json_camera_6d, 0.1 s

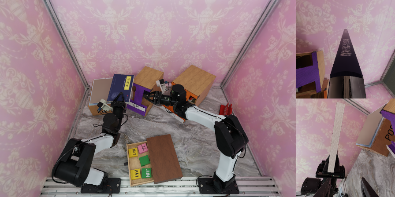R -10 -7 810, -96 -14 23, 20 23 95, 45. L -149 -21 799, 10 -91 41, -3 -42 -91, 11. Camera 885, 0 -63 -77
{"right": {"position": [-0.010, -0.007, 0.810], "rotation": [0.189, -0.963, 0.190, 0.195, 0.227, 0.954], "gripper": 0.045}, "left": {"position": [-0.149, -0.021, 0.799], "rotation": [-0.994, -0.083, 0.066, -0.026, -0.416, -0.909], "gripper": 0.011}}

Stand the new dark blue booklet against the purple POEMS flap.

{"right": {"position": [-0.033, -0.020, 0.782], "rotation": [0.192, -0.920, 0.342, 0.062, 0.359, 0.931], "gripper": 0.046}, "left": {"position": [-0.151, -0.032, 0.788], "rotation": [-0.995, -0.070, 0.072, -0.040, -0.376, -0.926], "gripper": 0.000}}
